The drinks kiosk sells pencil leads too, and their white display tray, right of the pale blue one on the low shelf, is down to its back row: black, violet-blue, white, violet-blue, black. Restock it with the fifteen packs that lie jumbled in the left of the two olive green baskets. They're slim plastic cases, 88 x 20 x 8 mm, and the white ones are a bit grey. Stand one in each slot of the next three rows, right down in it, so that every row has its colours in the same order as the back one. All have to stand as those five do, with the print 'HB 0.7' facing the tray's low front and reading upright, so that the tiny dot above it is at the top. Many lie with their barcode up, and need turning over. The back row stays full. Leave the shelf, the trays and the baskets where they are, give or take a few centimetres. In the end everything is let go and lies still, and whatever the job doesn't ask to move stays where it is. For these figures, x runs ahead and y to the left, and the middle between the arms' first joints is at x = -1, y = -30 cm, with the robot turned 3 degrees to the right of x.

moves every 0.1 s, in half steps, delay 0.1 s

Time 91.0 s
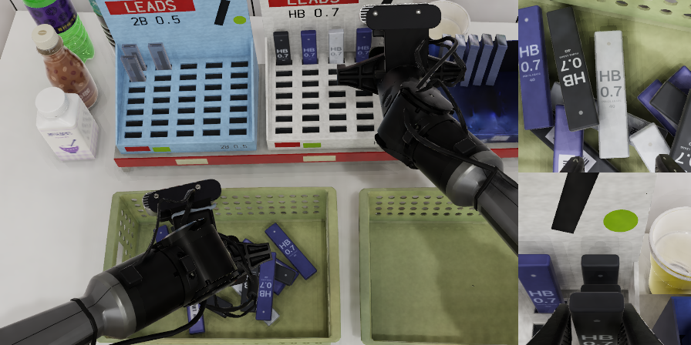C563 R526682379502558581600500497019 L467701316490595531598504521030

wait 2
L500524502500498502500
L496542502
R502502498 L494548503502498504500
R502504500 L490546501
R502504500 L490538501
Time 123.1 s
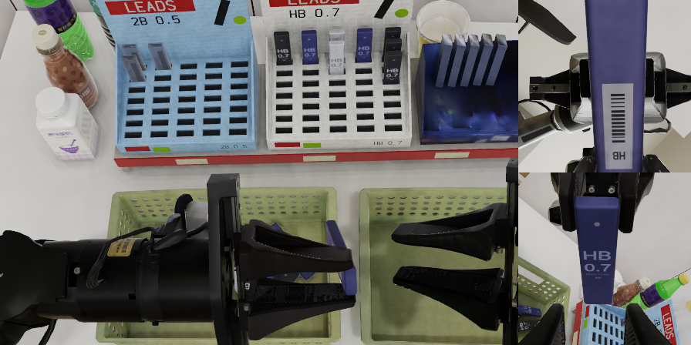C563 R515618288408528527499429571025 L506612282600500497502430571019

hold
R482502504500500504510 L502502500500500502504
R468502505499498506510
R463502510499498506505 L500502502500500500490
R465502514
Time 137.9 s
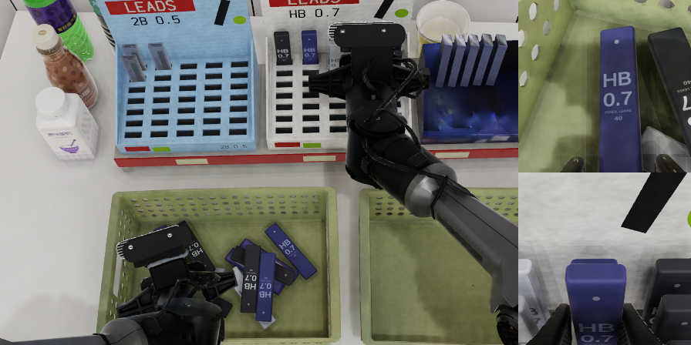C563 R518688384504548588600500496019 L452716318473580553594510531030

hold
hold
R500506500
R498512500
R498514500
R498516500
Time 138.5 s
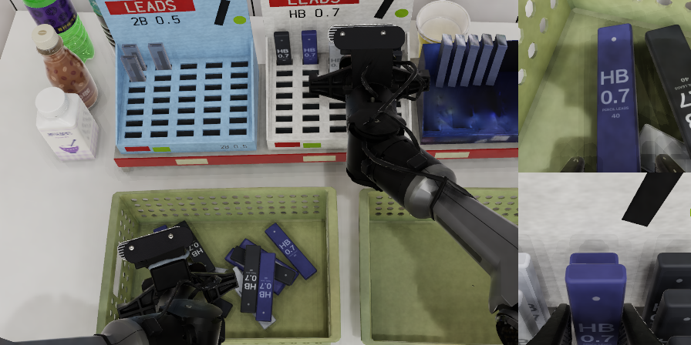C563 R518689384504547588600500496019 L452716318474580553595510531030

R498516500
R498514500
R498512500
R500510500
R500506500
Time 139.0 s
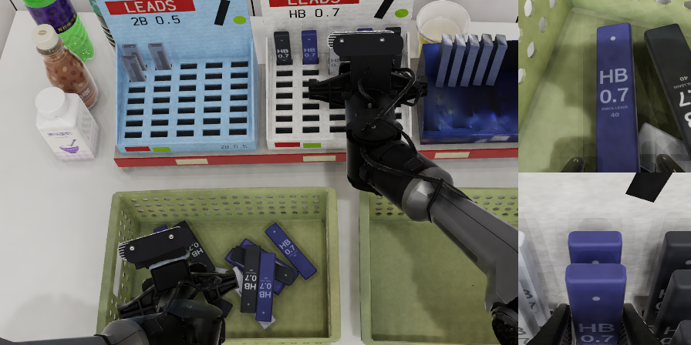C563 R518692384504547588600500496019 L452716318474580553595510531030

hold
hold
hold
R500500500500500500514 L500500500500500500482
R500500500500500500506 L500500500500500500482
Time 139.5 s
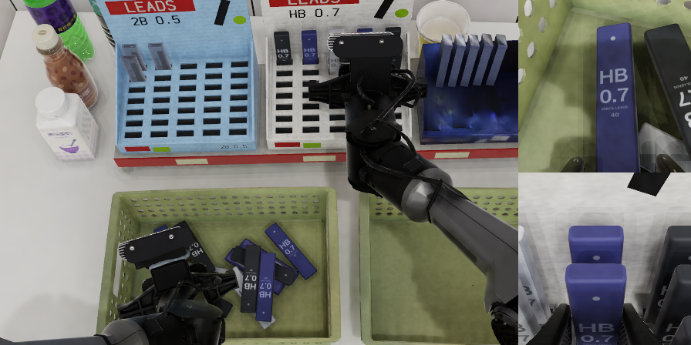C563 R518692384504547588600500496021 L452716318474580553595510531026

L500500500500500500491
L500500500500500500493
L500500500500500500493
L500500500500500500493
hold
R498488484
R494476466
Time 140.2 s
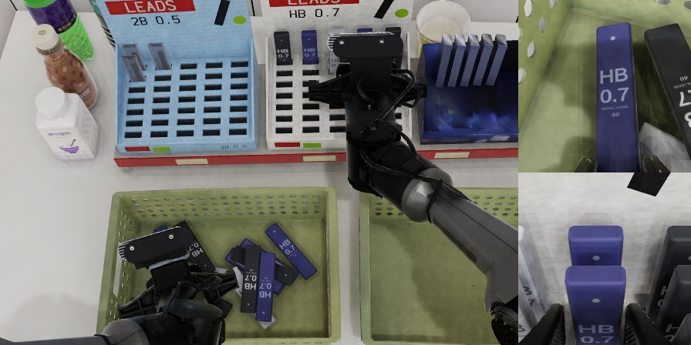C563 R518693384504548588600499496025 L452716318474580553595510531019

R496458446 L500490500
R493436432502502504500 L500478502
R495434434502504504500 L500472502
R506450441497512510500 L503446506
R516468446490520519500 L505422508
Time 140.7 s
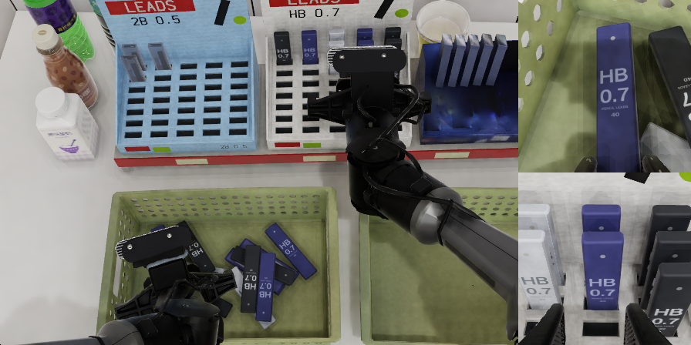C563 R517686374503548587600500497025 L452714318473581553595511530019

R520482458488520519500 L505428508
R518490462486520520500 L505424506504506502490
R514492464484520522500 L507418505504512504490
R511494467484518520500 L509422505504512504504
R506496463480518522500 L513434507505522508500
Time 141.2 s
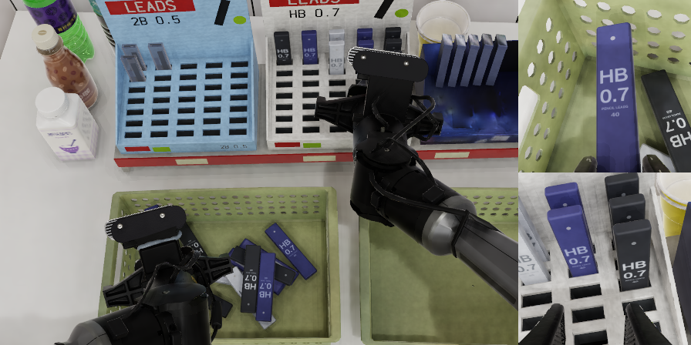C563 R520685367507557582598513483025 L452699319474579556596512527019

R502496460479520526500 L515444506507532511490
R495494456475520531500 L519452508509540513490
R491494453473520533500 L521454512514542517504
R483492450473516533500 L523458512516544516500
R480492448471516533500 L523464510516544518490
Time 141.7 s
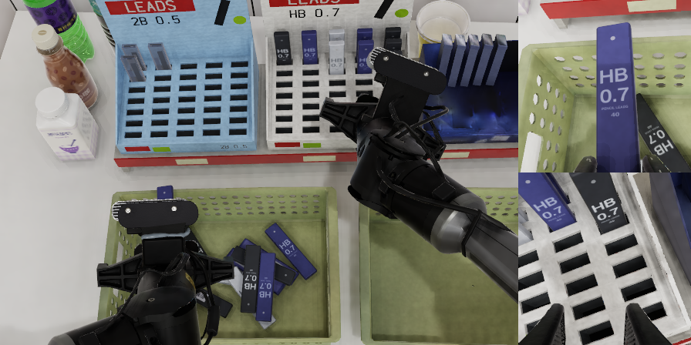C563 R521687359505571570590526467025 L455690320481574564598520506019

R474490448471514533500 L525468507514544519490
R468488447472512535500 L529472507514544519504
R462484444472508535500 L533472507516546518500
R458480442472506537500 L533474505516546516490
R453474441470504537500 L534474502516546516490
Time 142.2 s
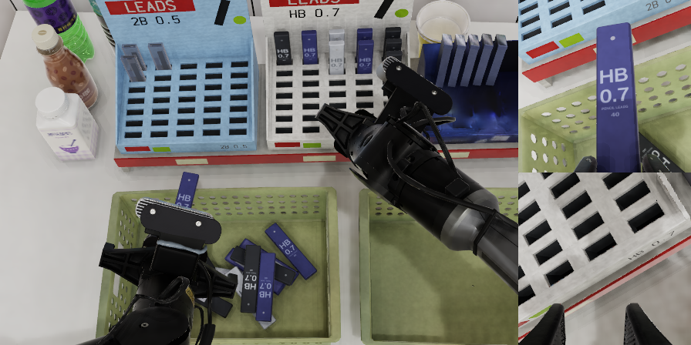C563 R515687349494584555579537451025 L459685321491566574591535480019

R449470439470502537500 L536474500516544518490
R447464439470500537500 L538474498518544518504
R445460437472498539500 L538474496518544518500
R443452438472496539500 L538476494518544518490
R441446436474494539500 L537476492518544518490
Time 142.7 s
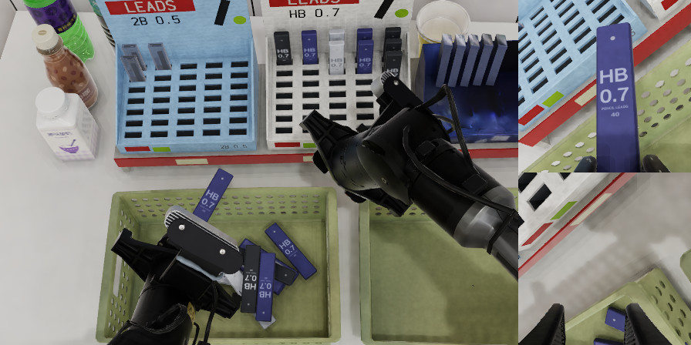C563 R505683338474589537567544441025 L465682320505558581576550459019

R445444439476492537500 L535478490518540516490
R452446447479492532500 L531480489516536514504
R459450456485492528500 L527482491513530513500
R470460467490494521500 L521484494511520507490
R477462472492494517500 L519486494509518505490
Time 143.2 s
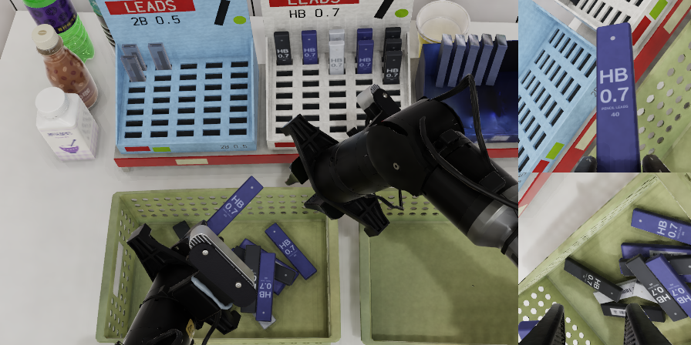C563 R496676329454586523559548435025 L470679319518551584558563449019

R481464476494494515500 L517488492508516503490
R481464476494494515500 L515488492506516503490
R484466478495494513500 L515488494506514503490
R486468479495494513500 L515488494506514503490
R486468479497494512500 L514490495506512503490
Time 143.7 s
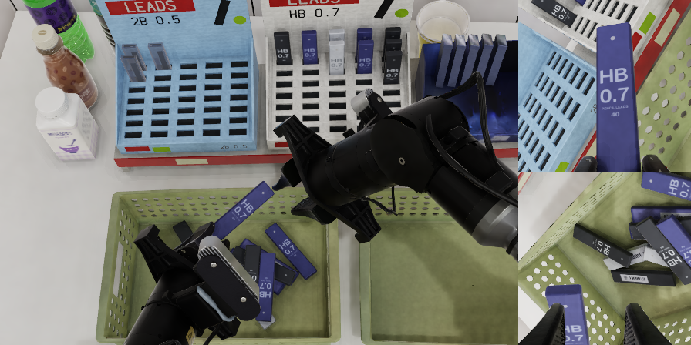C563 R493673325448583518556549434025 L472678318522548585551568447019

R486468479497494512500 L514490495504512502490
R486468481497494510500 L514490495504512502490
R490474485499496508500 L512490495504510500490
R493478487499496506500 L508492497502506500490
R495482488500496504500 L508492497
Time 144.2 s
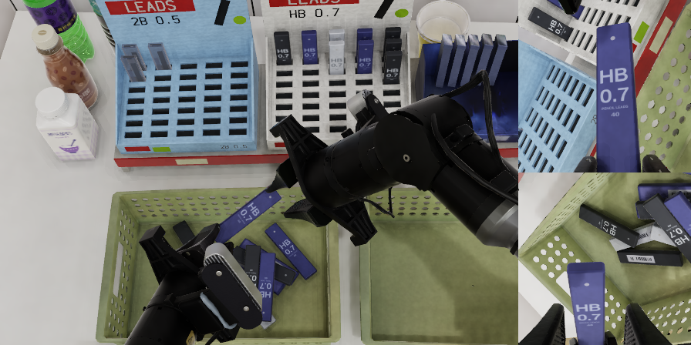C563 R491671324444581515555550433025 L473678317525547584546571447019

R495482490500496504500 L508492497
R495482490500496504500 L506492499
R495482490500496504500 L504492500
R497484490 L504494500
R497488494 L502494502
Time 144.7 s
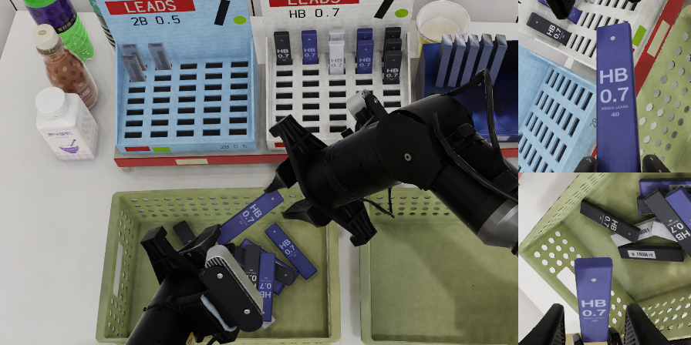C563 R491670323443581515555551433025 L474677317527547584545571446019

R498494496 L502496502
L502496502
hold
hold
hold
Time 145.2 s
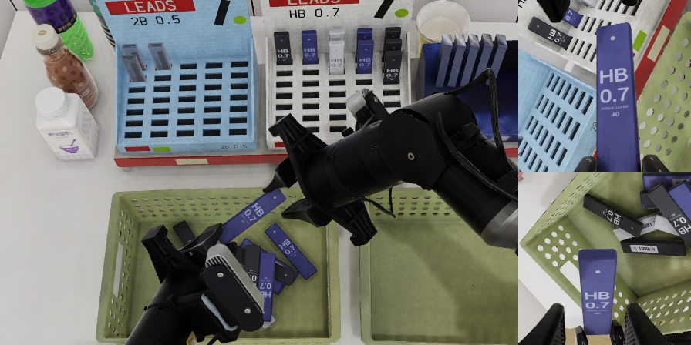C563 R491668323442580515555551434025 L474677317528547584545571446019

hold
R490512501500500504510
R480524500503500506510
R474530503503502508505
R474528505503502506500
R476524505
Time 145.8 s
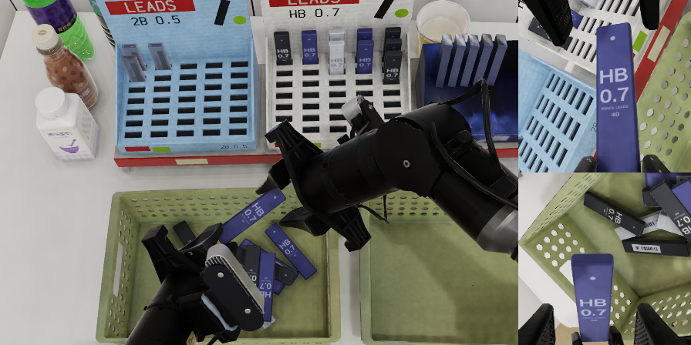C563 R489671322440579515553553434034 L474677317528546584545571446019

R481524506
R485526506
R485530506
R485530506
R484528504
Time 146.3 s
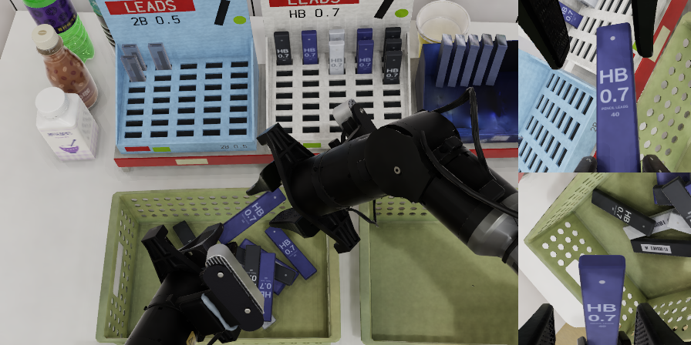C563 R486672323439578516552555435034 L474677317528547584545571446019

R486528503
R486528505 L500500500500500500504
R490524505 L500502500500500500490
R492522503 L500500500500500500493
R492520503 L500500500500500500493
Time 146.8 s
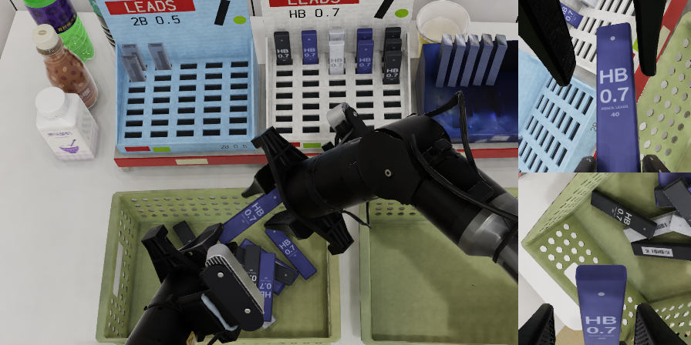C563 R485674323439578516552555435034 L474677317528547584545571446019

R494518503 L500500500500500500493
R494518503
R494518503
R494516503
R496510500
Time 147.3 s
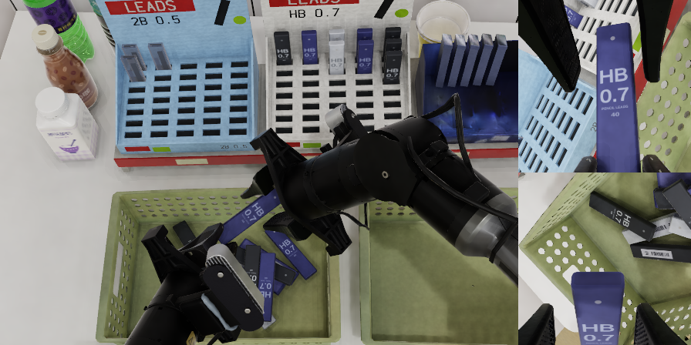C563 R484676323439578516552554434034 L474677317528547584545571446019

R498504500
hold
hold
hold
R500500500500500500478
R500500500500500500478
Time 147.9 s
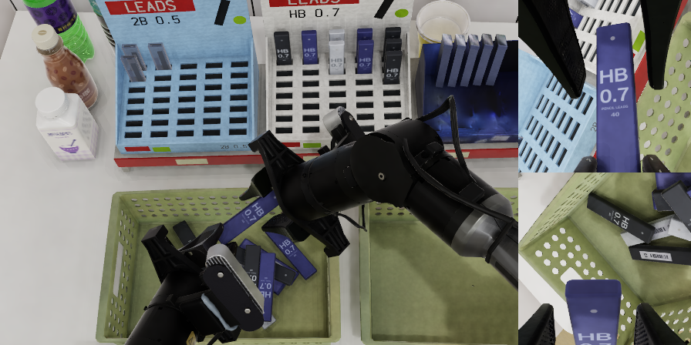C563 R484677324440578516553554434029 L474677317528547584545571446019

R500500500500500500489
R502500500500500500493
R500500500500500500493
R500500500500500500493
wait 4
L500500500500500500514
L500500500500500500511
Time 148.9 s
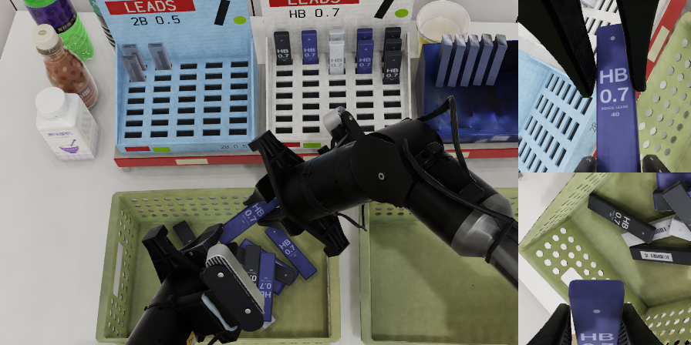C563 R484677324439578516552554434019 L474677316528547584545571446021

L500500500500500500506
hold
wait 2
L497494488
L493486477502500498500
R512514503507496487490 L483480470498494496500
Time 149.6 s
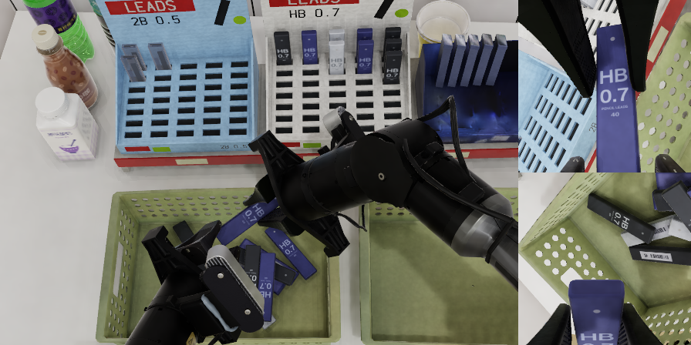C563 R484677324440578516552554434019 L475676316528547584546570446030

R523530504515494474490 L472480467493488495500
R533538509520490464504 L465490476487482493500
R539542512524492459500 L462500484483478490500
R540536518524492459490 L465506492479476488500
R542532518526492459490 L469508493478476486500
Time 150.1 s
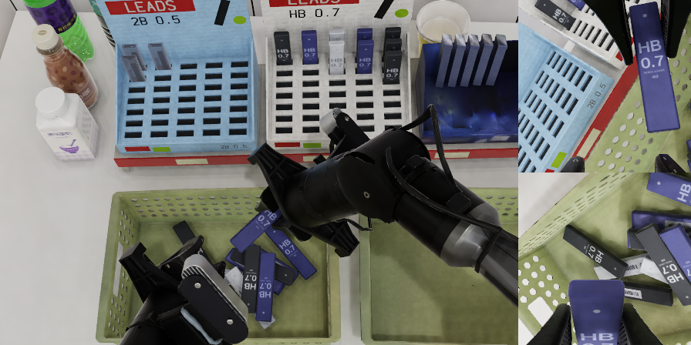C563 R488682325452585522565551444019 L470674311524551583555564445030

R543526522526492459504 L471508493476474486500
R543520524526492459500 L471510495476474484500
R541514526528492461490 L473510495476472484500
R541508526528492461490 L475510493478474484500
R539502528530494461504 L477508492478474484500
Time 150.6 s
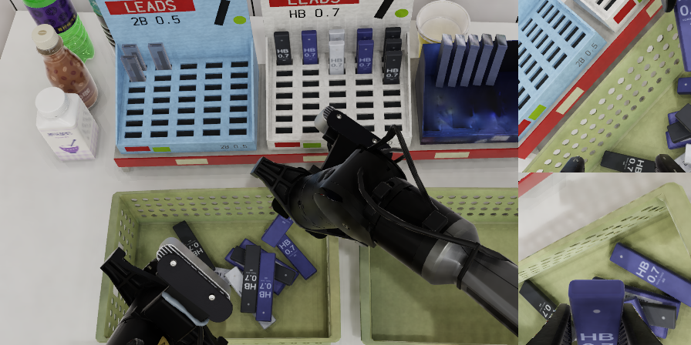C563 R494686329472589536581542458019 L466675309517561577569548446030

R537496530530494463500 L477508492478474482500
R534490533532494462490 L481508492478474482500
R532486533532492462490 L483506490478474482500
R528480533534492464504 L485506490478474482500
R526474533534492464500 L485506490478476482500
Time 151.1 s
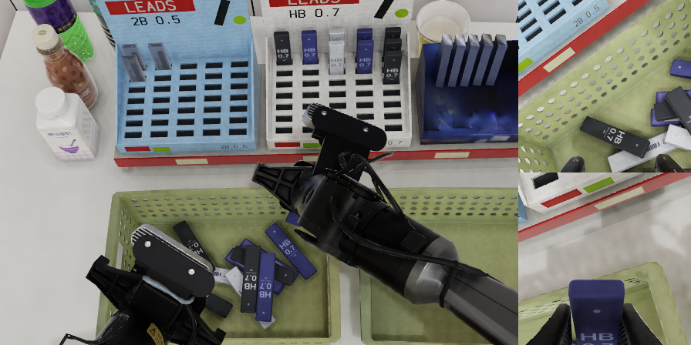C563 R499684334489583554592530473019 L463676307512571570583532453030

R521468532535494466490 L487506489480476480500
R517462532537494468490 L491504487480476480500
R514458533537492468490 L493502487480476480500
R510454533539492470490 L495500486478476480500
R504454536539492470490 L497500486478476480500
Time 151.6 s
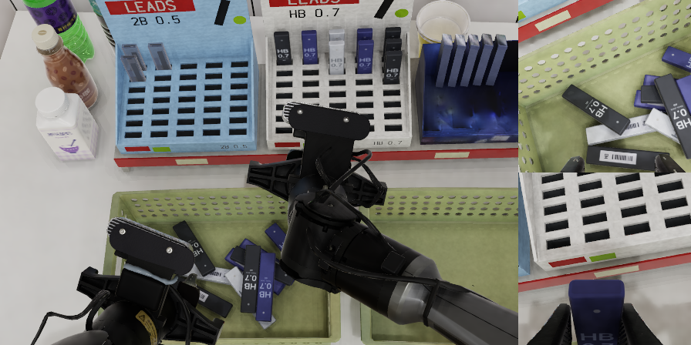C563 R500677340499569573598515487019 L462677306512578561592514464030

R498454538541492472504 L496498484478478480500
R496474557538492476490 L498498484480478480500
R494492575534492480493 L500496484480478478500
R496498561523496488493 L501498488486484485500
R502510560514498495493 L501496490489486487500
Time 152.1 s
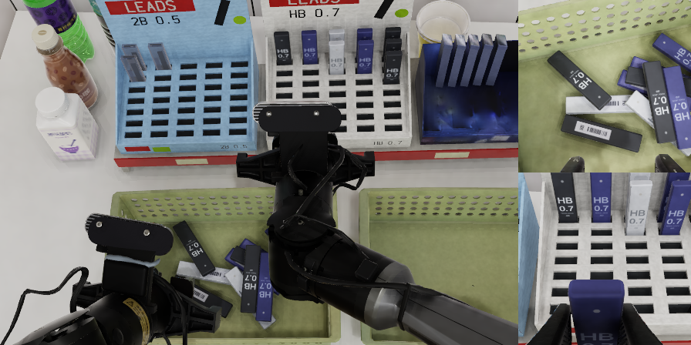C563 R498674349503550586600500497019 L462676303515584552598497478030

R508512557508502499490 L501498492489488489500
R508516557506502501490 L501496492489488489500
R509516551506502501490 L499498492491490491500
R508506537 L499498494493494493500
R508498533 L499498494493494493500
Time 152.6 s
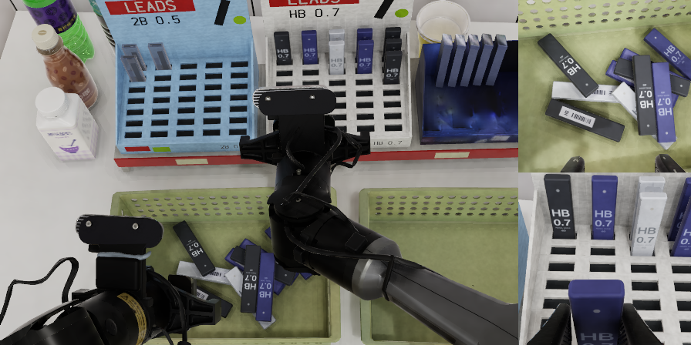C563 R498680358503548587600498497019 L462675302517586548598488486030

R508492533 L501496494493494493500
R508490533 L501496494493494493500
R509490531 L502496496493494493500
R509492527 L502498496493494495500
R509492525 L499498494495494494500
